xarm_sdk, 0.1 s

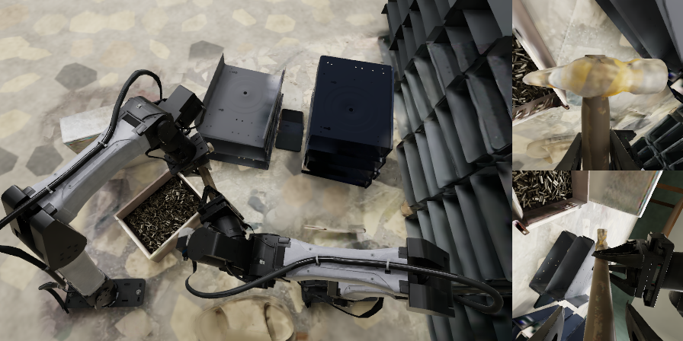R 193 2 227, 84 33 -42, 26 42 87, 56. L 280 39 190, -4 -33 -94, 48 -84 28, 24. Camera -27 -81 875, 40 -2 -91, -2 -100 1
right.set_servo_cartesian([192.7, 2.1, 226.6, 115.9, 15.7, 119.1])
right.set_gripper_position(515)
left.set_servo_cartesian([279.6, 39.3, 189.9, 163.7, 11.1, 26.4])
left.set_gripper_position(223)

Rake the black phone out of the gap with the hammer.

right.set_servo_cartesian([192.7, 1.5, 226.7, 115.8, 15.6, 119.0])
right.set_gripper_position(116)
left.set_servo_cartesian([279.0, 39.6, 189.7, 163.9, 11.1, 26.3])
left.set_gripper_position(0)
